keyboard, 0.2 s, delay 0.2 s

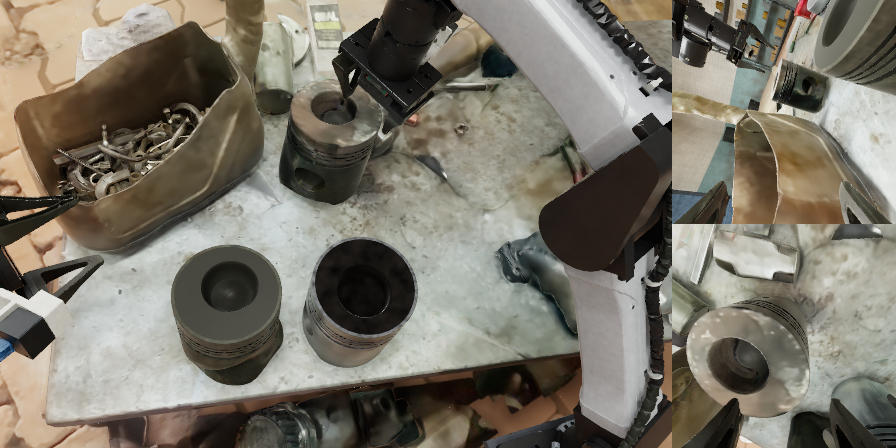R 105 453 412, -8 99 11, 74 13 -66, 64. L -199 478 228, 79 12 60, 13 93 -36, 79. Camera 634, 12 87 48, 99 -14 0

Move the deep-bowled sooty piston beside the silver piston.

R> x1
